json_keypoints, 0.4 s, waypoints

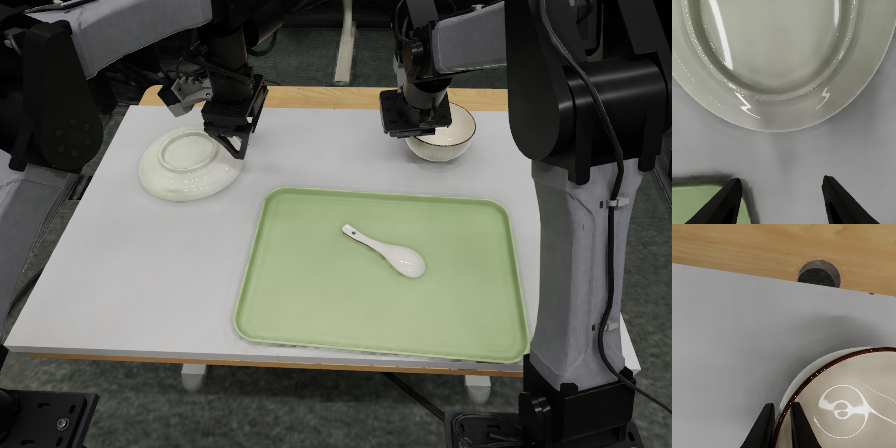R 485 -177 43, 47 6 -88, 16 -99 2, 14. L 432 88 66, 3 3 -100, 99 -13 3, 61. Camera -142 -105 562, 63 5 -78, 5 -100 -3
{"right": {"points": [429.1, -184.1, 148.5, 482.7, -160.1, 42.5, 488.2, -193.3, 43.1]}, "left": {"points": [428.1, 84.5, 185.7, 471.6, 82.4, 66.8, 391.6, 92.7, 64.7]}}

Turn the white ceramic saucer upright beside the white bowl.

{"right": {"points": [427.5, -183.0, 148.6, 477.5, -148.8, 41.8, 486.3, -199.9, 42.2]}, "left": {"points": [429.7, 90.3, 152.5, 471.7, 89.9, 33.1, 391.7, 98.1, 32.0]}}
